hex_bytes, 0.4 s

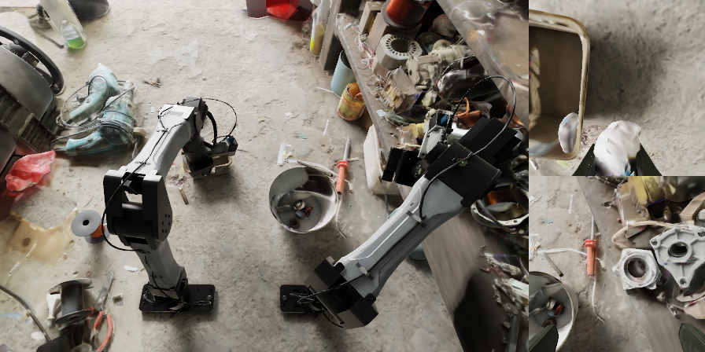R 329 528 319, 15 80 57, 96 1 -27, 92. L -166 737 439, 8 100 3, 40 -1 -92, 27. Camera 858, 1 87 49, 100 -2 0

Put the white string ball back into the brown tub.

8008008008008008000008A76577C48477DD134C37
